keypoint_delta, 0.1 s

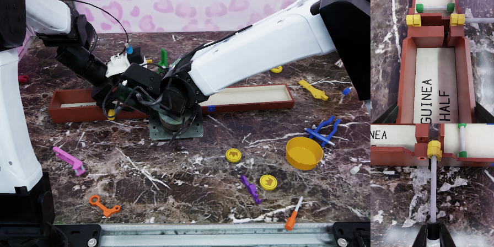R -31 499 462, -4 85 52, 100 0 7, 14. L -147 503 579, 63 78 4, 7 0 -100, 72. Camera 540, -2 72 70, 100 2 0

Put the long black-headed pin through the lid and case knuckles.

R499499512506500499494500498 L500500500499500507500500493
